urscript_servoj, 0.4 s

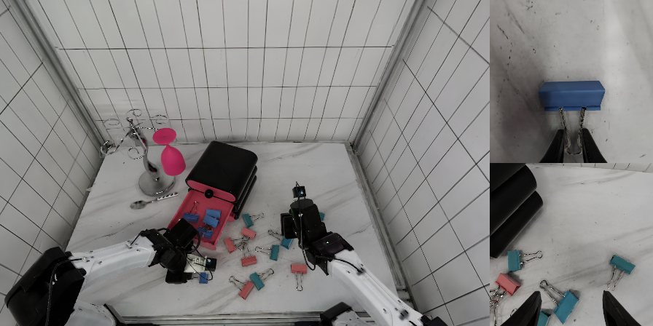R joints 24 60 38 -21 15 12, 301 -217 146, 75 6 -66, 9 -100 1, 60. L joints -41 85 41 -37 11 53, 172 116 14, -1 -25 -97, -100 7 0, 19. Camera -115 -57 901, 65 -1 -76, -1 -100 0
servoj([0.4159, 1.0401, 0.6655, -0.3748, 0.2588, 0.2075]) # right
rq_move(87) # right
servoj([-0.7081, 1.4856, 0.7171, -0.6496, 0.1933, 0.9175]) # left
rq_move(203) # left

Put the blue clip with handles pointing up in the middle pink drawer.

rq_move(90) # right
servoj([-0.6945, 1.3398, 0.9359, -1.0207, 0.1453, 0.8035]) # left
rq_move(255) # left
